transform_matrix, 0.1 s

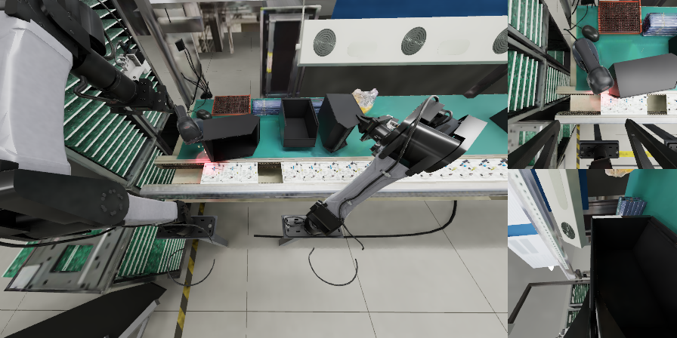R 397 -458 162, 93 36 -2, -3 2 -100, 4. L 274 270 300, 47 -1 -88, 0 -100 1, 92. Camera -99 -27 565, 52 1 -85, 0 -100 -2
right matrix: 0.356 -0.034 0.934 0.397 -0.934 0.023 0.357 -0.458 -0.034 -0.999 -0.024 0.162; gripper: 0.004
left matrix: 0.883 0.005 0.469 0.274 0.011 -1.000 -0.011 0.270 0.469 0.015 -0.883 0.300; gripper: 0.092

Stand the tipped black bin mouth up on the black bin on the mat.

right matrix: 0.326 0.044 0.944 0.390 -0.921 -0.210 0.328 -0.452 0.213 -0.977 -0.028 0.232; gripper: 0.000
